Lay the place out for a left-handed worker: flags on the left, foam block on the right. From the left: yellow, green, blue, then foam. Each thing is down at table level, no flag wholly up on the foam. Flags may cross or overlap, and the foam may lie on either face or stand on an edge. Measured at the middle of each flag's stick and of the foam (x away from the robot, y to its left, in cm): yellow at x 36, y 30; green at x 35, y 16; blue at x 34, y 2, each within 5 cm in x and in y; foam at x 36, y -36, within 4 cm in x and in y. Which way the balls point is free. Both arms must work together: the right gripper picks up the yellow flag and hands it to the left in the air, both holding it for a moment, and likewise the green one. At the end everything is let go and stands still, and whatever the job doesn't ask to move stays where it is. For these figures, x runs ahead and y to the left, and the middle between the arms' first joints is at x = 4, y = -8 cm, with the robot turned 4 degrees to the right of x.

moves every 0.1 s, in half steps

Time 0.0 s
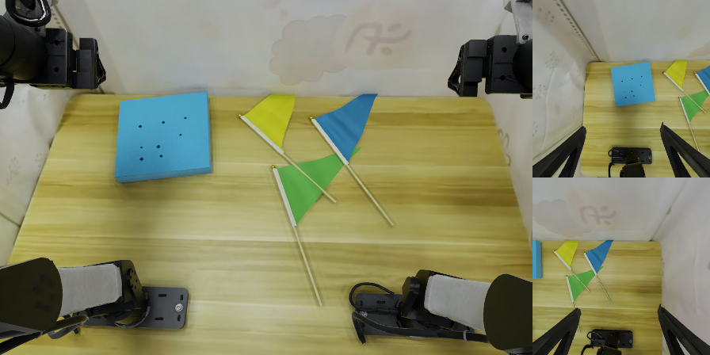C565 R571607332503587549600499496092 L429601345503587548600500494092

R481518503496494499495
R459538508491486496495
R442552510489482495489
R439552511489482493492
R440552509487484493500
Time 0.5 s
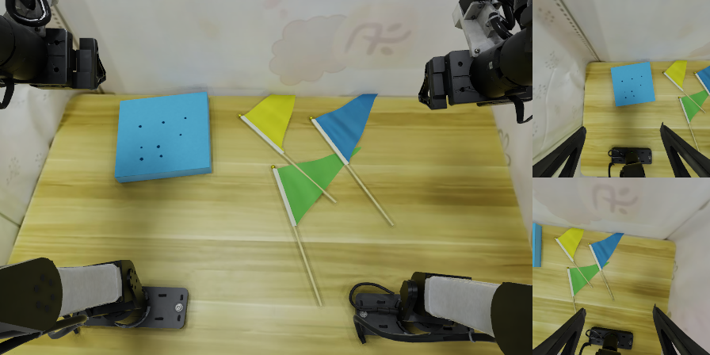C565 R561616333499590543600497509080 L429601345503587548600500494092

R461534507491490494500
R461538509491490496491
R456546511491488496491
R441558512487484495500
R459544508489490495500
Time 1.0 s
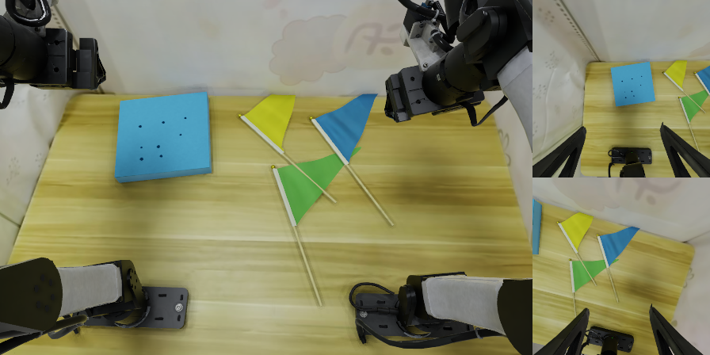C565 R551626334497593535597495522071 L429601345503587548600500494092

R458542510489490495492
R451544512491488494492
R439556513487484493500
R459544508489490495500
R459542508491490496492
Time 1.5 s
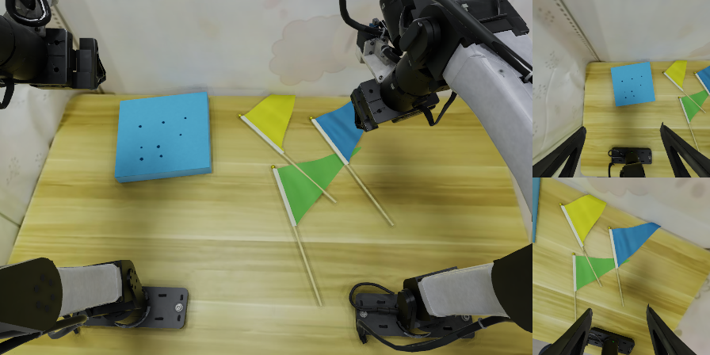C565 R541635336497596527594493533061 L429601345503587548600500494092

R452544510491486494491
R437556511487482493500
R457546508489488495500
R459546508489488495492
R450546510491486496492
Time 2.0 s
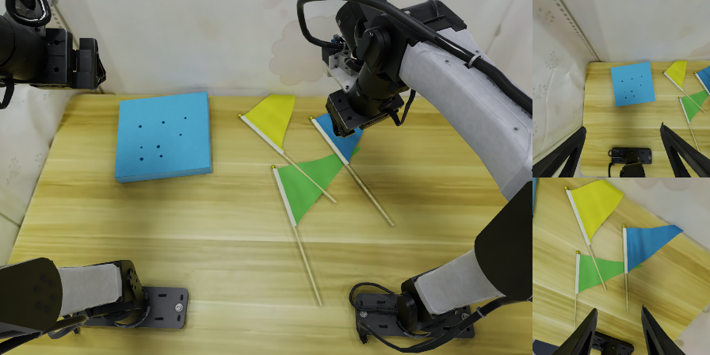C565 R533643337498598521590493543051 L429601345503587548600500494092

R435556512487480495500
R452540510491486496500
R453534515495486497492
R443530523496482499492
R434538524494478499500
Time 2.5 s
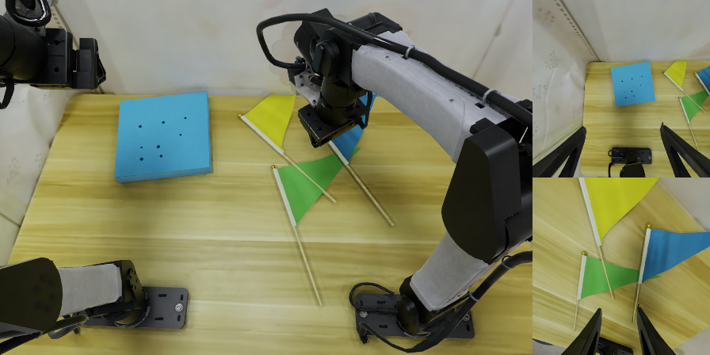C565 R522656338500600509584494554040 L429601345503587548600500494092

R445530521496482499500
R452520519498484500491
R453512521500486502491
R453514521500486502500
R459514516498486501500
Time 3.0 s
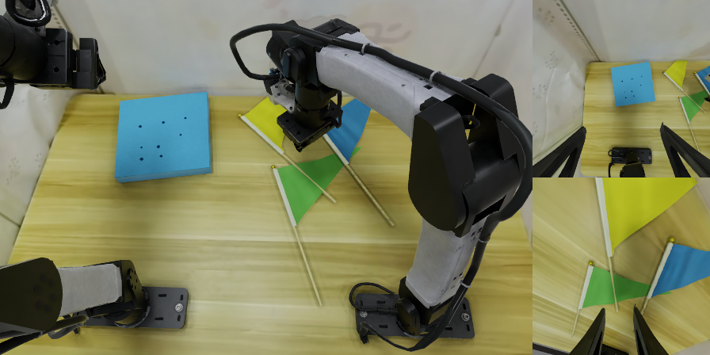C565 R515663339503600504579495561031 L429601345503587548600500494092

R463510515500488502500
R467504514501490502500
R470504513501490502500
R472504513500492502500
R472504513500492502500
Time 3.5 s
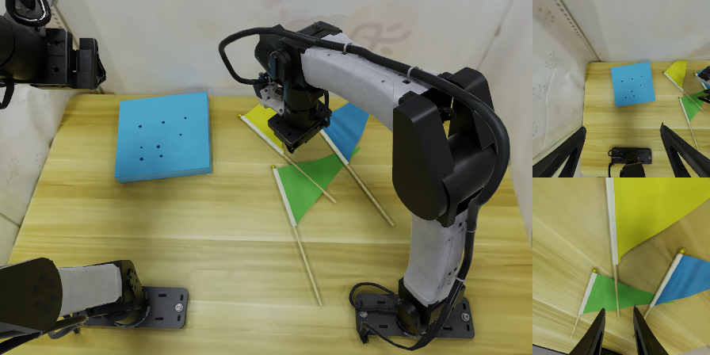C565 R512665340504600503576495564031 L429601345503587548600500494092

R472504512500492502500
R475500508501492502500
R480496507501494504500
R483494508501494504500
R483494508501496504500
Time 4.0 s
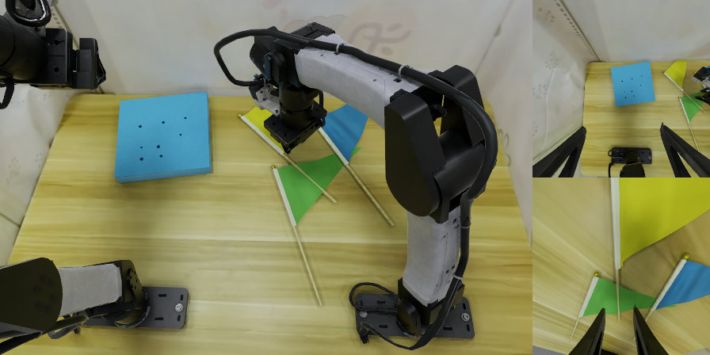C565 R511667341504600502575496566031 L429601345503587548600500494092

R483494508
R483494508
R486496505
R492498500
R496500499
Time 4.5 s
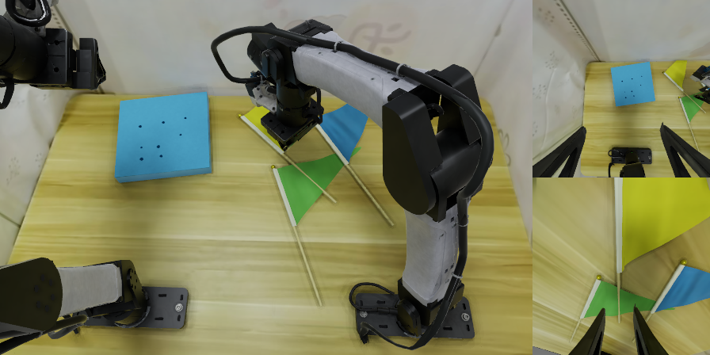C565 R509666342502600503574496567031 L429601345503587548600500494092

R498500500
hold
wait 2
R500518498
R500538494
R501556490
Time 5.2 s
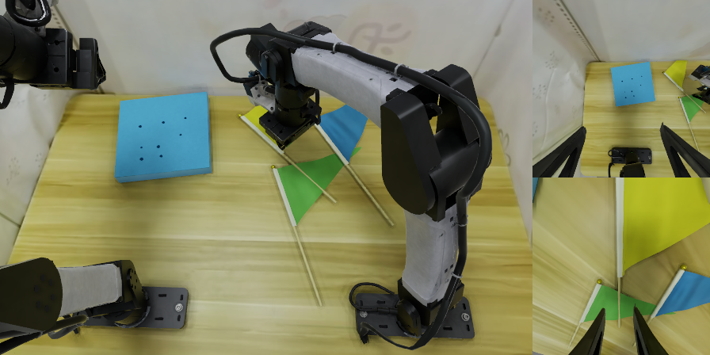C565 R507668343500600505574496567031 L429601345503587548600500494092

R507566479495500495500
R509560480495500495500
R511544482495500497500
R512536486
R511534488
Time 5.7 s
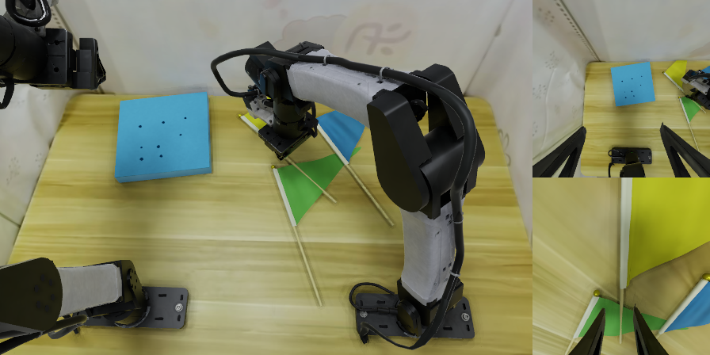C565 R507675342501600504573497568031 L429601345503587548600500494092

R511536488
R512534486497502497500
R512532486
R512530486
R512532486495502495500
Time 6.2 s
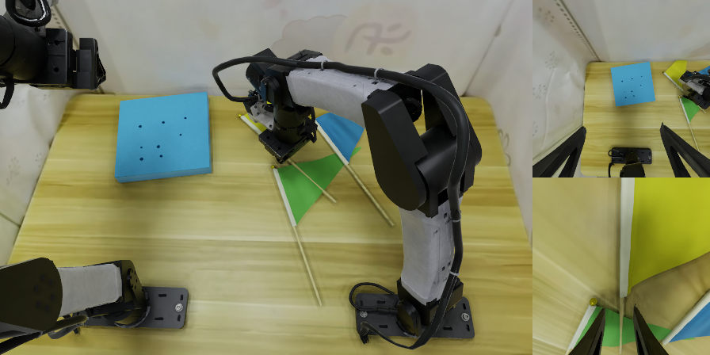C565 R507679342501600504573497568031 L429601345503587548600500494092

R512530486495502495500
R511526488
R511518488
R511516488
R511514488
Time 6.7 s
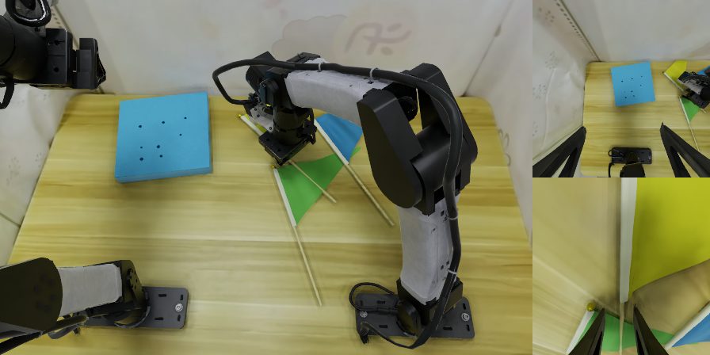C565 R507681342501600503573497568031 L429601345503587548600500494092

R511514488
R510510492
R507506496
R505506495
R505506495
R505506495
R505506495
R505506495
R505506495
R505506495
R505506495
R505506495
R505506495498502500469 L518512484500500500495
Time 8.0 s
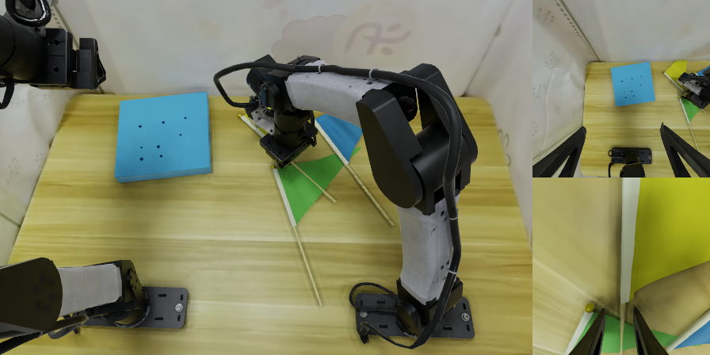C565 R508682341502600503573496568020 L429601345503588548600500494091

R505506495498502500469 L535524468500502500495
R506506493498502500491 L549530453500502500490
R506506493 L553526447504500501493
R506506493 L553526447
R506506493 L550530449504494499492
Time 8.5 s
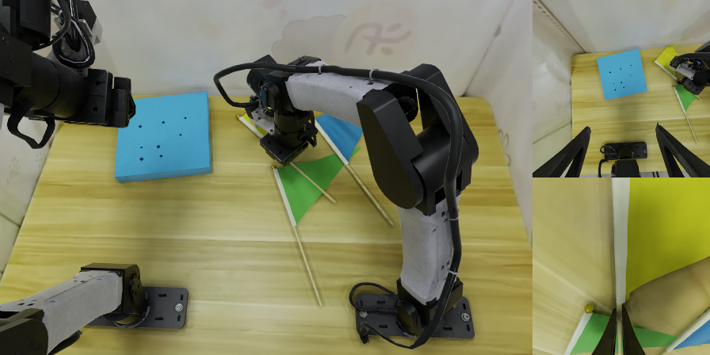C565 R508682341502600504573496568005 L440608336506589546599500487080

R506506493 L546532450502492499492
R506506493 L545532452502490499500
R507490496 L547534454504490501492
R507476496 L548536458504488501492
R507460498 L545536462504486499500
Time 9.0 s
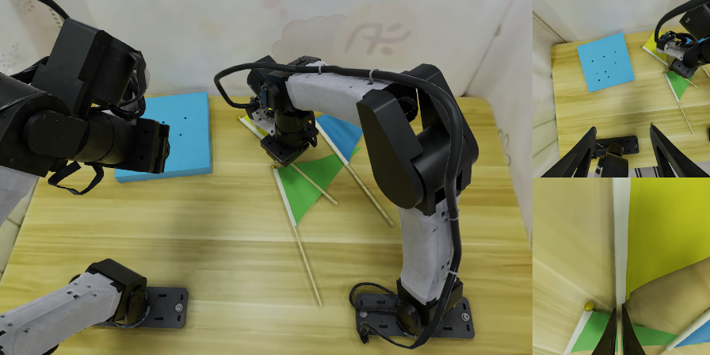C565 R509682340503600502573497568005 L455618323508590544598501481065

R501450504502510500496 L545536468505484497492
R498440510503518503496 L549536471507484498492
R494432517509526504496 L551536472507484498500
R488428522513532507496 L553538478507484498492
R485424525515536508496 L555540485505484497492
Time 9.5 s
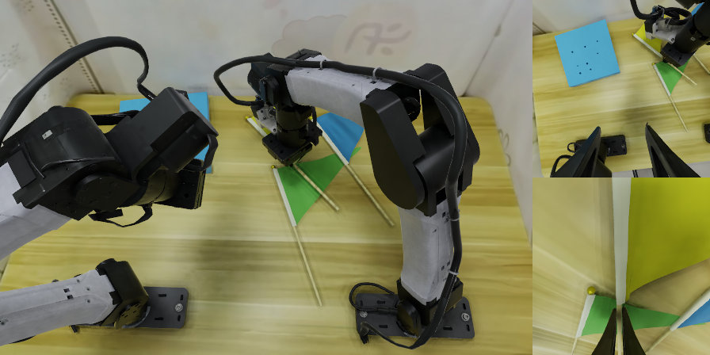C565 R510678337506600497580497560005 L468627315509589544598500480052

R483422525515538508496 L557544488505486497500
R480424522515538508496 L559546488504488499493
R477426517515538508496 L560546491504490499493
R476428514515538508496 L562544493504490499500
R470428511515538508496 L560546492502492499492
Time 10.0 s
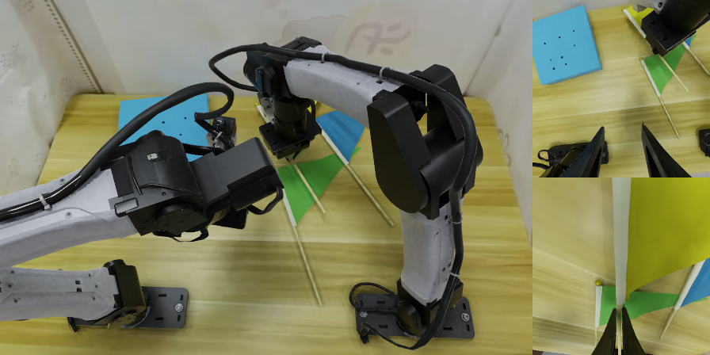C565 R508672337507600496591495542005 L483637312508590544598500481042

R469430509515538508496 L562548491502494499492
R467432506515538508496 L558546492502494499500
R473440510514530510496 L538532495504494501500
R469436507514536510496 L515516500504494501500
R465430501513542507496 L503502505504496499500
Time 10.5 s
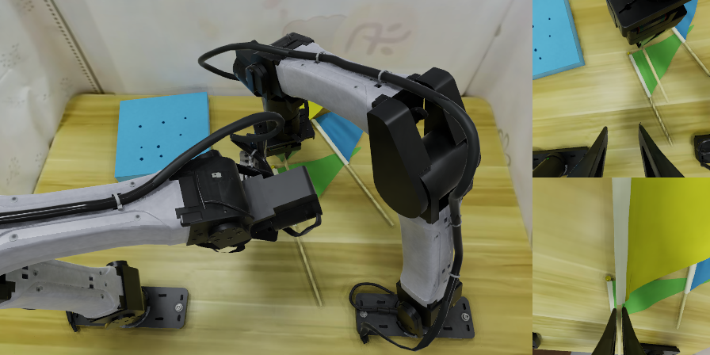C565 R504668335508600496597493523005 L492645310508590543598500482036

R459426498515546508496 L500498506504496499500
R459428500514546510496 L499498506
R467434502512542509496 L499498506
R475442508512532509496 L499498506
R477446509512526509496 L499498504
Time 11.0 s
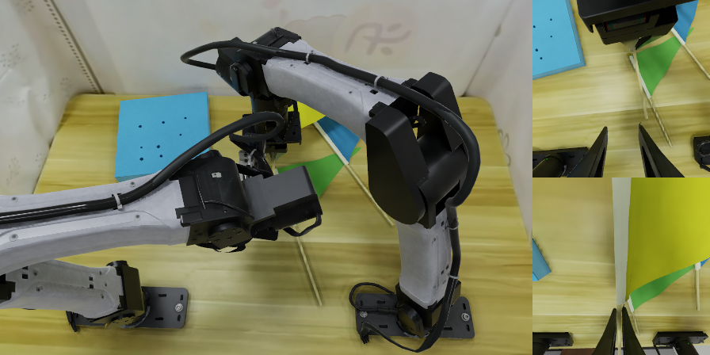C565 R499663333508600496600492501005 L492644310507590544599500483036

R480448505510524509496
R478446505512522509496
R476446504512522509496
R477444502510522509496
R478446505510520509496
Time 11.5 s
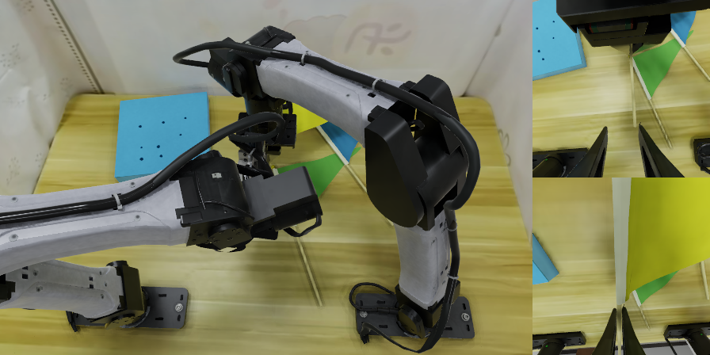C565 R496661332508600496599492490005 L492644311507589545599500484036

R483452510512514509496
R487456509510510509496
R489458510510506509496
R489458512510504509496
R489458510510504509496
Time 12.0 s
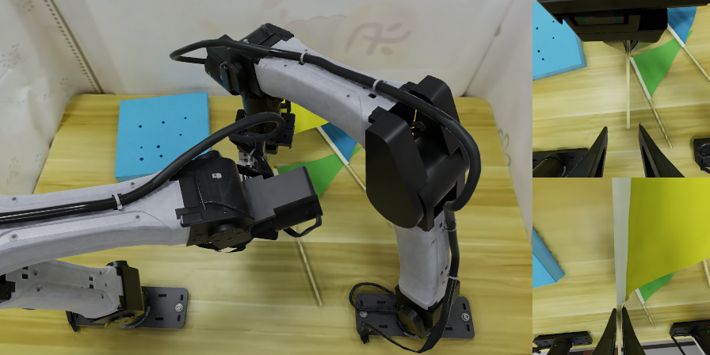C565 R495660332507600497599493485005 L492644311507589545599500484036

R492462508508502508496
R497472505507502506496
R497486503
hold
hold
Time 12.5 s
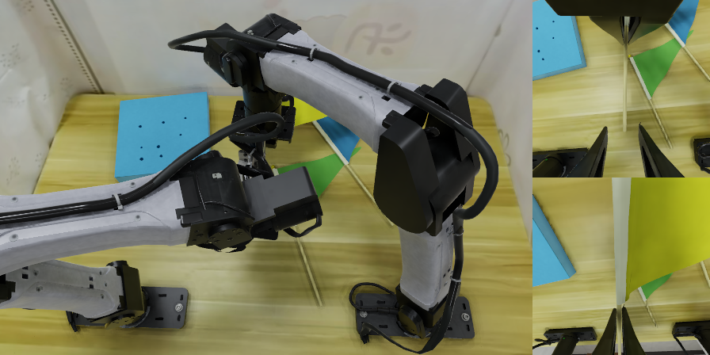C565 R494655333503600501599497484005 L492644311507589545599500484036

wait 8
L500520508
L501536519
L496550524
L493552527
L496534517499504506500
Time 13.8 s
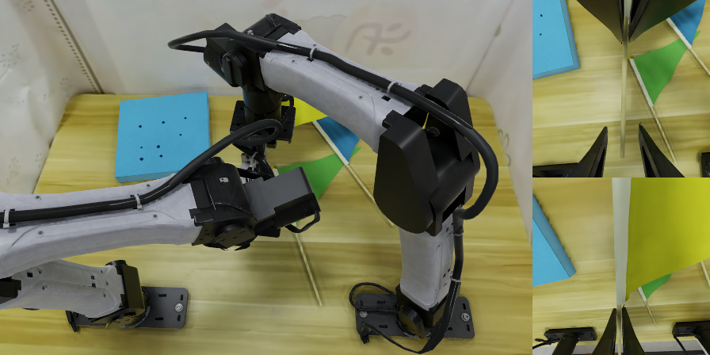C565 R494655333503600501599497484005 L493652314508589546599499485036

L502516507497506503500
L503504503
L501500502
L500500502498502501464
L500500502498502501464
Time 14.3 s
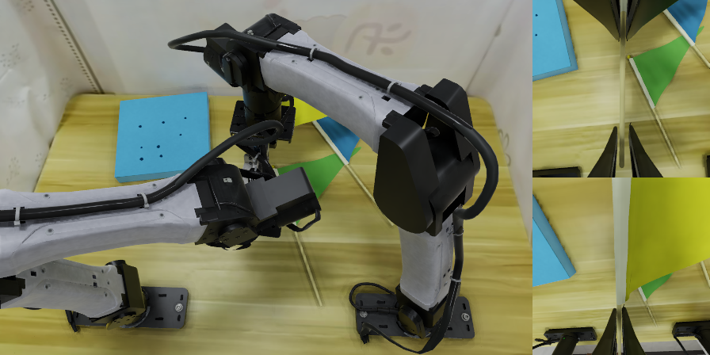C565 R494655333503600501599497484005 L493653314508589546599500483008

L500500502498500501488
hold
hold
hold
hold
hold
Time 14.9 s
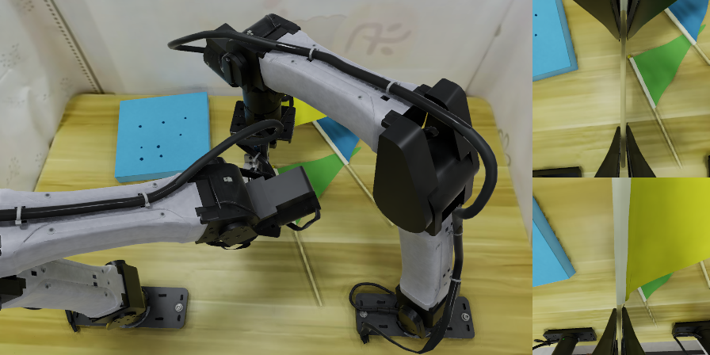C565 R494655333504600501599497484005 L493654314508589545599500483005

hold
hold
hold
hold
R500500498498500501527 L502496500
R500500500498500501527
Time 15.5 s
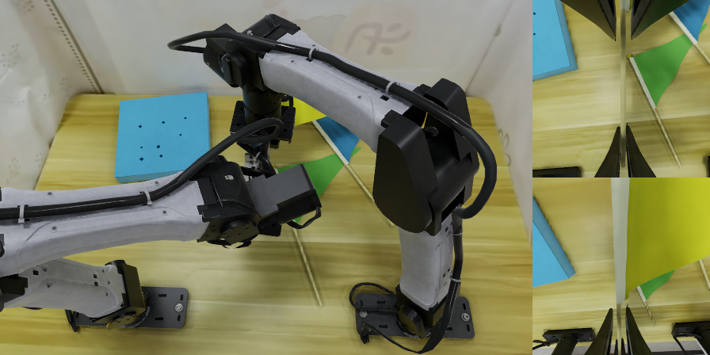C565 R494655333504600501599496484013 L493654315507589544599500483005

R500500500500500500517 L502496500
L502494500
R504502501 L502494500
R504502501 L502494500
R498472501 L502494500
R489444503 L502494500
R485450509 L502496500
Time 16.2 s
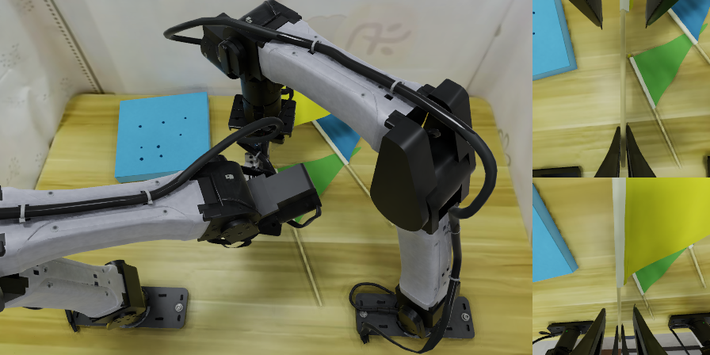C565 R493649333503600500599497484030 L493654315507590544599500483005

R488478507 L500496500
R498504501
R500510500 L472498503502496499496
R500508500 L445500505502492499496
R498506500 L418508504500488502496
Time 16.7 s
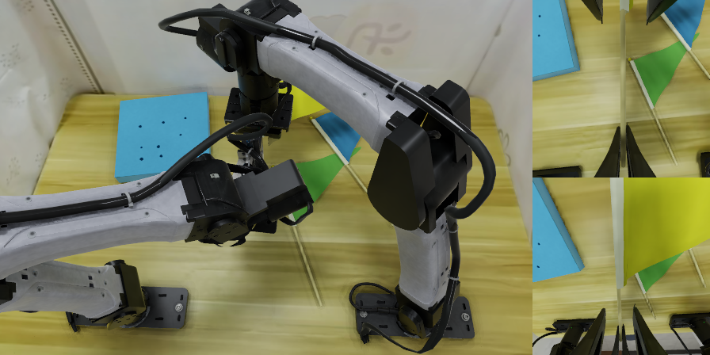C565 R492647334503600501599498484030 L490651315510588546599496486005

R500504500 L400522503498486508496
L396528502496486509496
L397528501496488509496
L399528499496490509496
L402530496494492509496
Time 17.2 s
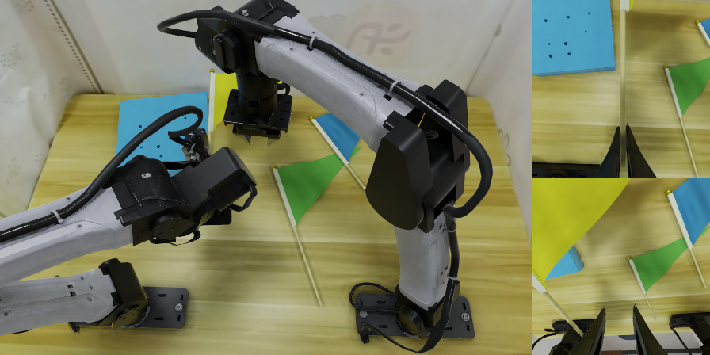C565 R492648333503600501599497484030 L472651318505588548600495499005

L405532492492492508496
L405532490490494508496
L409534491489496510496
R508508485500494500500 L412534490487496509496
R516516471500488500500 L412536488485498509496
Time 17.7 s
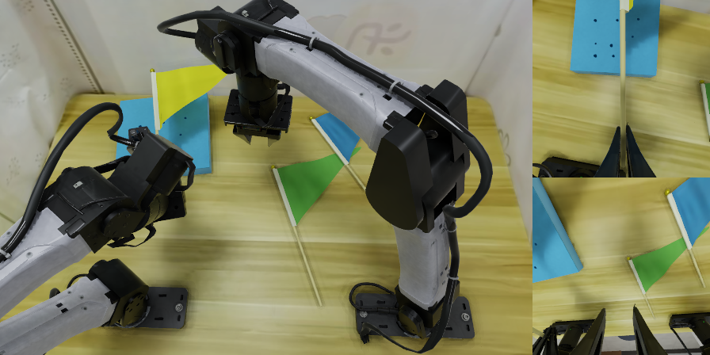C565 R493649333504600500599496484030 L448652320496587549599496516005

R524524453498484500500 L414538489486498507496
R532518438500476502500 L422538489486504505496
R538512431503470505500 L428538490484508504496
R542516424503468505500 L434538493485512502496
R531510444503474505500 L464534497488518499496
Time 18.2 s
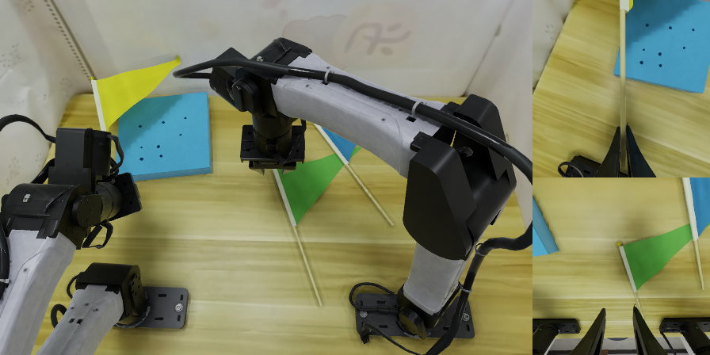C565 R499656321505600500600495497030 L427653320486588545595500530005

R531514444501474502500 L467536500490518498496
R534522439501470504500 L460538504491514496496
R542528424500468502500 L443542504489508495496
R533516444501474502500 L467540500489512495496
R531518444501474504500 L479550501491512494496
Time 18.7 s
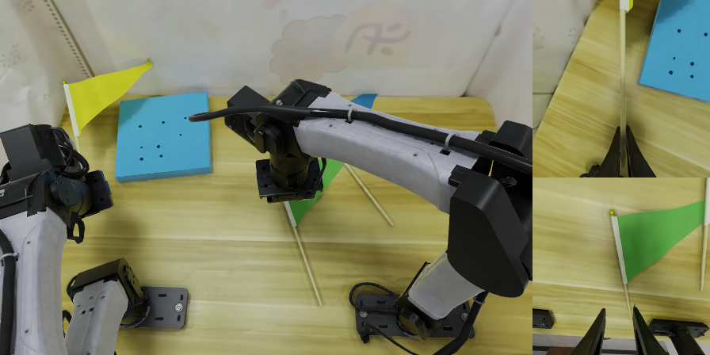C565 R505661310505600501599495512030 L414656322483589543594502533005

R534526440501472504500 L478558505496508493496
R541530430500470502500 L473566501492502492496
R531522444501474502500 L486560497490504491496
R519512468501482504500 L503562495494506492496
R510504484501490504500 L512564493496504493496
